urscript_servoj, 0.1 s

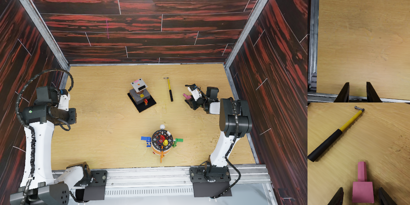R joints -6 113 50 17 -34 -29, 446 -263 22, 63 48 -61, 60 -80 -1, 49. L joints 11 64 71 -75 3 6, 230 343 230, 38 3 -92, 8 -100 0, 27. Camera -108 -8 936, 50 -3 -86, -3 -100 1
servoj([-0.1048, 1.9791, 0.8796, 0.2991, -0.5852, -0.5034]) # right
rq_move(120) # right
servoj([0.1981, 1.1101, 1.2371, -1.3025, 0.0509, 0.1044]) # left
rq_move(180) # left

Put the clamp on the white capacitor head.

servoj([-0.0860, 2.0069, 0.8952, 0.3156, -0.5347, -0.4878]) # right
rq_move(119) # right
